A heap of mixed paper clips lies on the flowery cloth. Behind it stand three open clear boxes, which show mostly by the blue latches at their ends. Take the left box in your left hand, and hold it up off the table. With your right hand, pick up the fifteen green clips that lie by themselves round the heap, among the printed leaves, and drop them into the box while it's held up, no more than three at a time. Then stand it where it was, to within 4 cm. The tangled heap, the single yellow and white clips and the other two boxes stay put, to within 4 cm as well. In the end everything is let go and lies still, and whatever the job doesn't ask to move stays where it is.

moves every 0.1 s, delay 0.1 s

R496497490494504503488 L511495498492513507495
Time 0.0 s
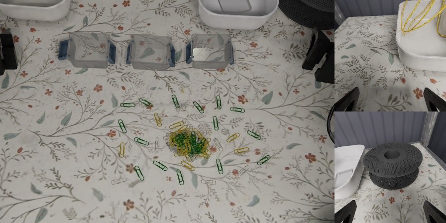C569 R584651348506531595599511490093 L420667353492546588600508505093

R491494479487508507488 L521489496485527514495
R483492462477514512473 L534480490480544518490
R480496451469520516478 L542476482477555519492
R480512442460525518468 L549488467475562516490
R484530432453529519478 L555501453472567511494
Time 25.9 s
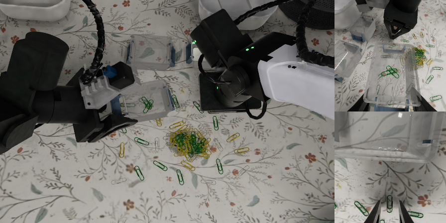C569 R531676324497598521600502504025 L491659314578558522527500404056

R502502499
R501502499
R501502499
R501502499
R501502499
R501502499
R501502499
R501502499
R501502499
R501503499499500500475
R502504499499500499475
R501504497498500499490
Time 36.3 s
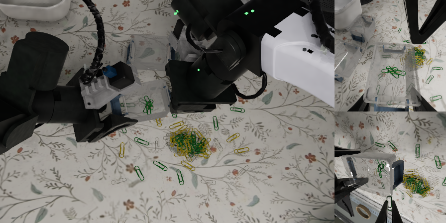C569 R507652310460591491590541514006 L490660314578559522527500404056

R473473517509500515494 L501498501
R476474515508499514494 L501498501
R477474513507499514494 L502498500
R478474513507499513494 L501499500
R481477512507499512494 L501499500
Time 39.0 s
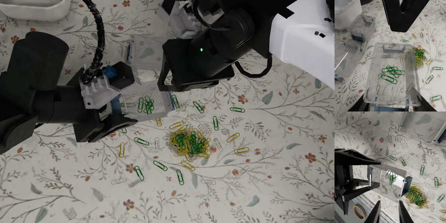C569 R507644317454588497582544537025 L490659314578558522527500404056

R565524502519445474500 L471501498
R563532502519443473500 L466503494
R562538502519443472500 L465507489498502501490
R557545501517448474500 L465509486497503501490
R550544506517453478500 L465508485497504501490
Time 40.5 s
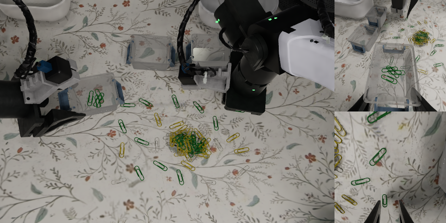C569 R538673321495600503516498599025 L469658316578557524528503404056

R512515490494500494500 L498504491497501500490
R511514490495500494500 L498504493
R511514490494500494500 L499503495
R511513490495500494500 L500502498
R510512491495500495500
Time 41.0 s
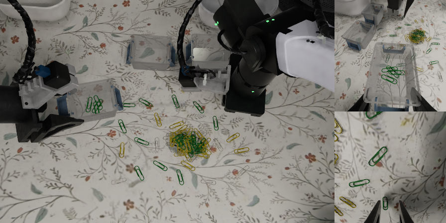C569 R538674320496600502516499599025 L468659313578558522527500404056

R508507492496500496500
R505503496498500498500
R504502496
R504502496
R504502496
R504502496
R503502496
R503502496
R503502496
R503502496
R503502496
R503502496
R503503495498500498475
R503504495497500498475
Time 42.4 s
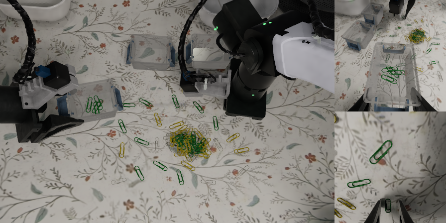C569 R540676319499600499516501599017 L468659313579558522527500404056

R502503498498500499491
R501503498499500500494
R498479498498505503494
R495454498496510506494
R483429499494520513494
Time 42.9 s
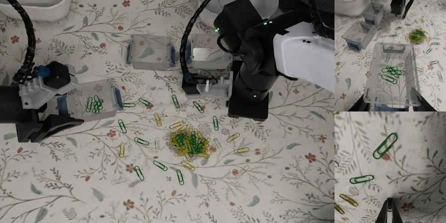C569 R542675317501600496517504598006 L468659313579558522527500404056

R465410503496528521494
R447408497495533527494
R436414489492535528494
R423431485489537529494
R411442484488537530494
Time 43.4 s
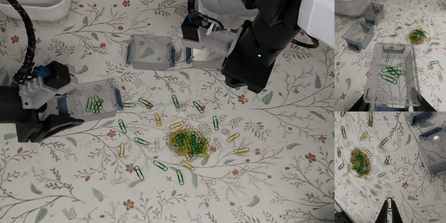C569 R530649320480598494546515587006 L468659313579558522527500404056

R403459486489536529494
R399469492491534529494
R397483499496525524494
R399494504498517519494
R410500508501511516494
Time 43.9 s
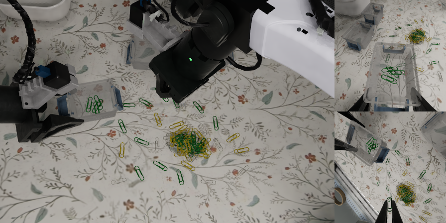C569 R496645312460591491569536563006 L468659313579558522527500404056

R422500509503508515494
R446488511505506514494
R462478513507505514494
R471472513507503513494 L501498501
R474473511507502512494 L501498501
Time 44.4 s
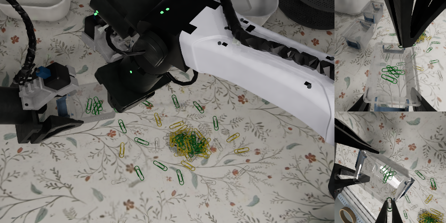C569 R483652312458590492572539557006 L468660313578559522527500404056

R476474509507501512494 L501498501
R476475508506500512494 L500498501
R479477507506500510494 L500498501
R484480505504499509494
R490486503503499506494
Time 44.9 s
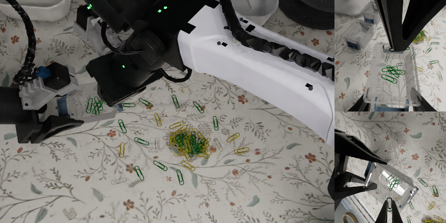C569 R478649314452588496570541558006 L468659313578558522527500404056

R496492500501499503494
R499493499
R500494498
R500495498
R501496498
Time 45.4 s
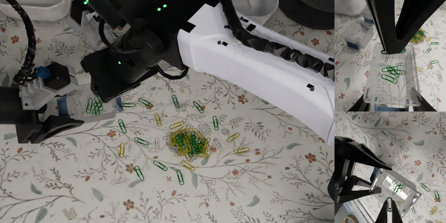C569 R476647315450586497569542559006 L468659313579558522527500404056

R501496499
R501498499
hold
hold
hold
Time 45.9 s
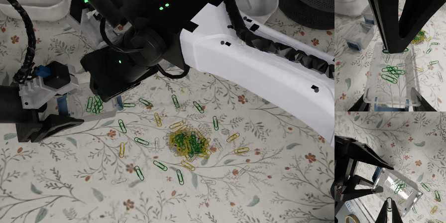C569 R476646315449586498568543559006 L468659314579558522527500404056

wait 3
R501500499500500500520
R501499500500500500520
R524498500499507495515
R548498500498513490500
R574504500497522483500
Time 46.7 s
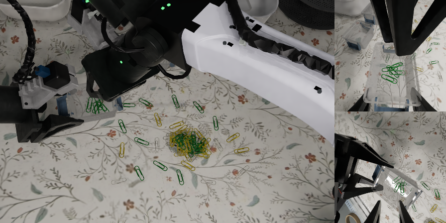C569 R478645313449586498569542558025 L468659313578558522527500404056

R590513503497529477500
R595530505496532473500
R595542504494533470500
R588554504494532471500
R581559504495530472500
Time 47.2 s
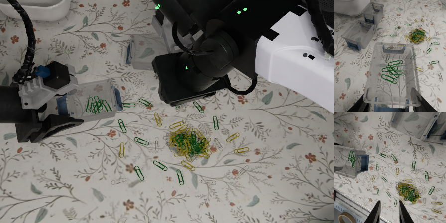C569 R508648314471595507592526530025 L468659313578558522527500404056

R561557503498521480500
R543552505501513487500
R525544505500507491500
R516539505498504492500
R511533503497502492500
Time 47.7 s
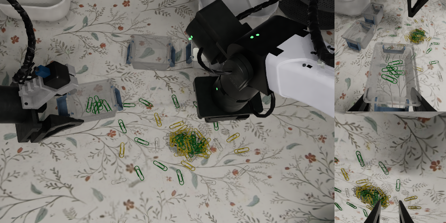C569 R526665313489599505599510510025 L468659313578558522527500404056

R513534499495502491500
R515532495494502491500
R516531494493502490500
R516527494494502491500
R515522494495502492500
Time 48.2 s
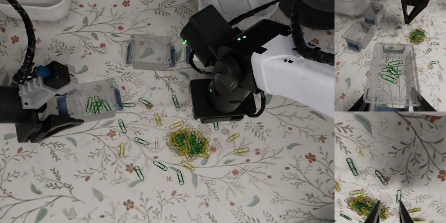C569 R526672314492600502599508510025 L468659313578558522527500404056

R514517496497502493500
R515517496497502493500
R515517495497502493500
R515517495497502493500
R513514495497502493500
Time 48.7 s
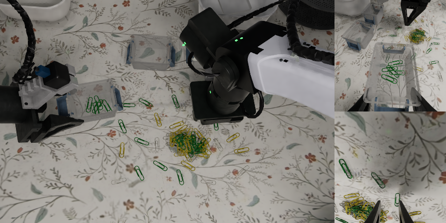C569 R527674313494600501599506509025 L468659313578558522527500404056

R508509498498501495500
R504503499
R503502499
R503502499
R503502499
R503502499
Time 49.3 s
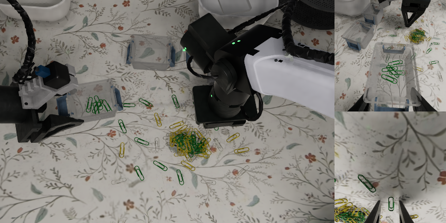C569 R529676313497600500600503508025 L468659313578558522527500404056

R502502499
R502502499
R502502499
R502502499
R502502499
R502502498
R502502499
R502502498
R502503498499500499475
R502504498499500499475
R500504497498500500491
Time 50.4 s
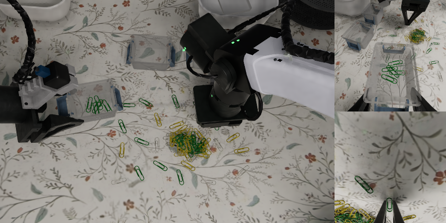C569 R530676313499600500600501508008 L468659313578558522527500404056

R500503497498500500494
R497478498498500505494
R494453498499500509494
R480428499499500517494
R463406501501499526494
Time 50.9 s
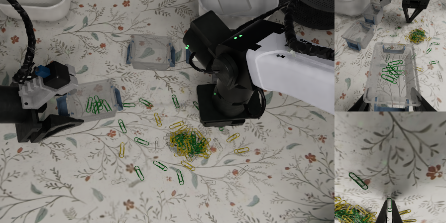C569 R531673313500600498600500506006 L468659313578558522527500404056

R443405499501498531494
R433415493499498532494
R421438489496498532494
R409452486495498532494
R405474490495498529494
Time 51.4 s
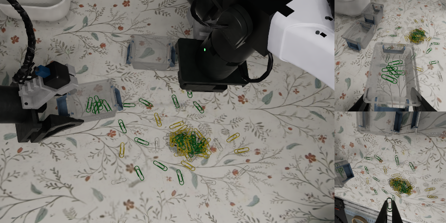C569 R511645316471596502595529507006 L468659313578558522527500404056

R403487495497499526494
R414494500499500521494
R424494503501501518494
R446485505503501516494
R464477505503500514494
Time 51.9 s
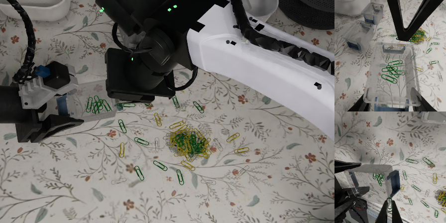C569 R484652314459591495591541504006 L468659313578558522527500404056

R473471504504499514494 L502498500
R474471504504498514494 L503498500
R475471503505497514494 L503498500
R474471503505497514494 L502498501
R475471503505497514494 L502498500
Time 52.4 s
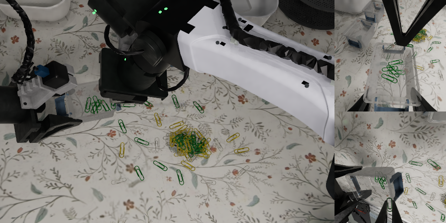C569 R481652314457590496590543502006 L468659314578559522528500404056

R481476501504497511494 L502499500
R495487499501499505494
R504493499
R506494499
R506496500
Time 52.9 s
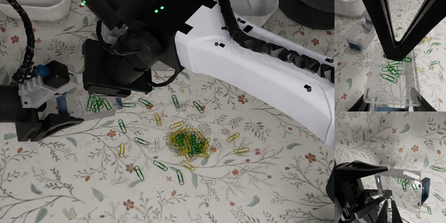C569 R475646315448585498585552507006 L468659314579558522527501404056

R505499499
R505504499
R504506498
R504505499
R503505499
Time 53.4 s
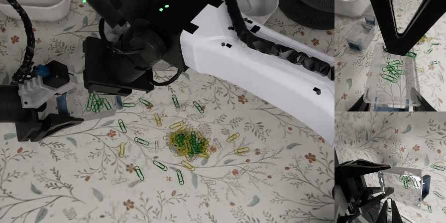C569 R475645314447585498585553507006 L468659314579558522527501404056

R503505499
R502504500
R502504500
R501503501
R501503501
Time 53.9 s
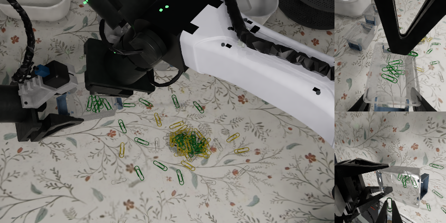C569 R476645314448586498585552506006 L468659314579558522527501404056

R501502501
R500502501
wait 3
R500500501500500500520
R500499501500500500520
R521498504503494494515
R542498507506488489500
R563502511510481482500
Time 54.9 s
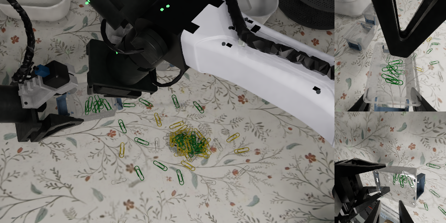C569 R479646315451587497587549508025 L468659314579558522527500404056

R574503512513475479500
R577511509515470476500
R577522506515467473500
R570536506514467473500
R562543508513469475500
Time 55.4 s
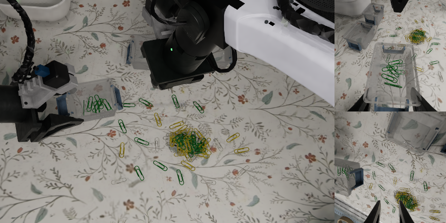C569 R505652320476597501590522537025 L468659314579558522527500404056

R543541508510477483500
R526535511508485492500
R510527510505490496500
R504525507501494497500
R501522503498496497500
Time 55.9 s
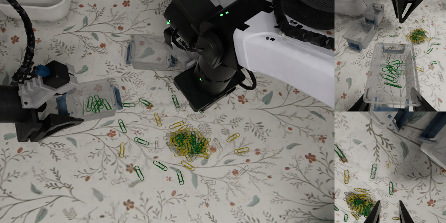C569 R521668321493600504583503556025 L468659314578558522527501404056

R502524498495497496500
R504523495494498495500
R505521494494499495500
R504517495495499496500
R504512496496499497500
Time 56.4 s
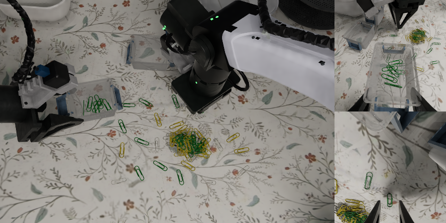C569 R521674321496600501582502558025 L468659314578558522527500404056

R503508497497499497500
R503507497498499497500
R503507497498499497500
R503507497497499498500
R502506497497499498500
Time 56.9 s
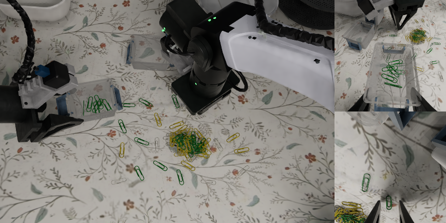C569 R521676321498600500582502558025 L468659314578558522527500404056

R501504497
R501502498
R501502498
R501502498
R501502498
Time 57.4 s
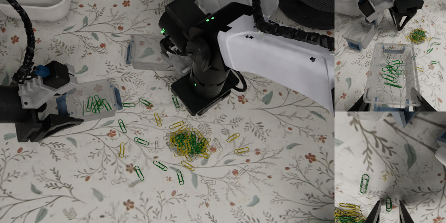C569 R521676321498600499581502558025 L468659314578558522527500404056

R501502498
R501502498
R502502498
R502502498
R501502498
R502502498
R502503498499500499474
R502504498499500499474
R501503497499500500491
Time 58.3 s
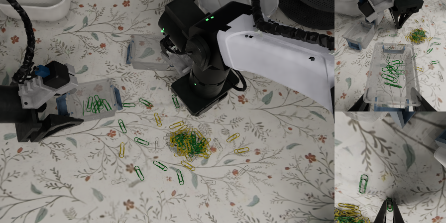C569 R522676321499600499581501558008 L468659314578558522527500404056

R502500498499500500494
R500476498499500504494
R497452497499500509494
R487426497499500518494
R475403501503501528494
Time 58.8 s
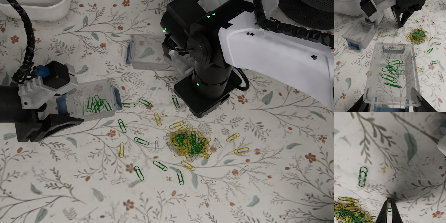C569 R523672319498600494581505558006 L468659314578558522527500404056

R457395498504500534494
R447401491502499535494
R432424485500499535494
R420442480498500534494
R414465480499500527494
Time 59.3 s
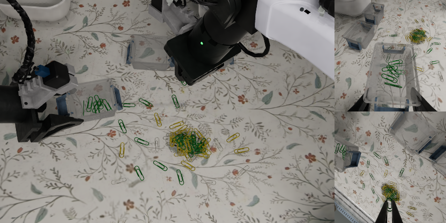C569 R508646320467594497576528558006 L468659314578558522527500404056

R410479487501501521494
R420494497503503516494
R434505501503504513494
R458496505504505511494
R473483509505504511494
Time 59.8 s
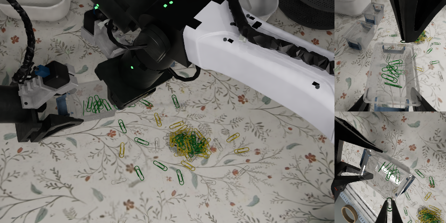C569 R482650311457590491571539558006 L468659314578558522527500404056

R482475511506504511494
R485475510506502510494
R486475509506502510494
R487476508505501509494
R489477507505501508494
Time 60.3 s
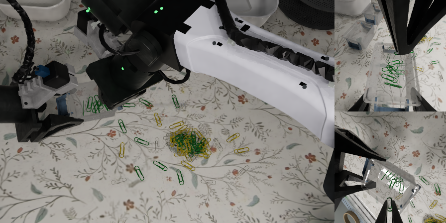C569 R479651313454589493572541556006 L468659314578558522527500404056

R492478505504501507494
R495482502503500505494
R497485500502500504494
R498490500
R499496499
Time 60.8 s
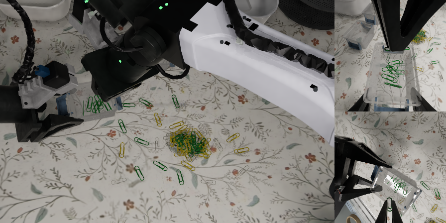C569 R477646315449586498570543557006 L468659314578558522527500404056

hold
R500502498
R500502498
R500502498
R501502499
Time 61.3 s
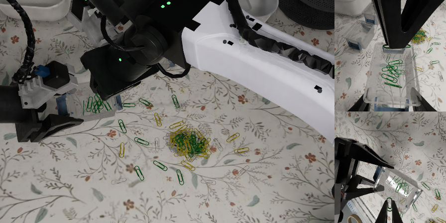C569 R476645315448586498570543557006 L468659314578558522527500404056

R501502499
R501502499
R501502499
R501502499
R501502499
R501501499500500499520
R501500499500500499520
R517500487499504494515
R534499474499508489500
R553504460498514483500
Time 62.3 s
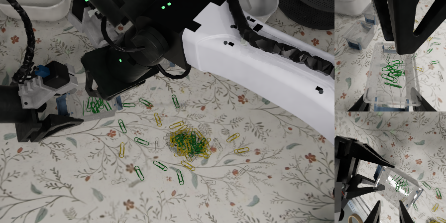C569 R478645313449586498571543556025 L468659314578558522527500404056

R563509456498519478500
R565523459498522475500
R566537463498524472500
R562551468498523472500
R556556473499523473500
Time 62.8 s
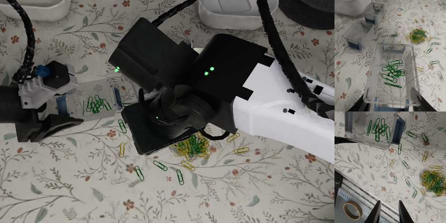C569 R498649293470595501587527540025 L468659314578558522527500404056

R541552484501517481500
R528546494503511488500
R517538502503507492500
R511533504502504492500
R508528504501502491500
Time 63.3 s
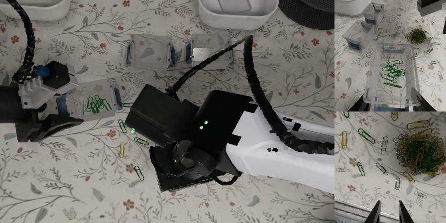C569 R510666285487599500596512525025 L468659314578558522527500404056

R510528503500501489500
R513523501500501490500
R514519500500501491500
R513516500500501492500
R513514500500501492500
